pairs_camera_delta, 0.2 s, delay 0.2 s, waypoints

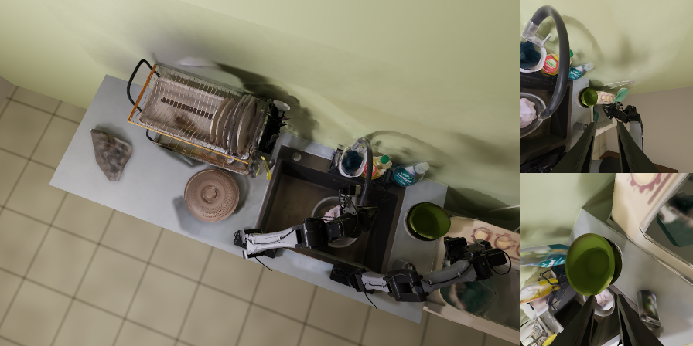R 749 277 1279, 13 -21 97, 26 95 17, 32. L 361 119 1037, 84 -32 44, 47 5 -88, 31. Camera 1535, 0 -22 -97

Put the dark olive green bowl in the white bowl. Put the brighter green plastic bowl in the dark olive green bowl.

done
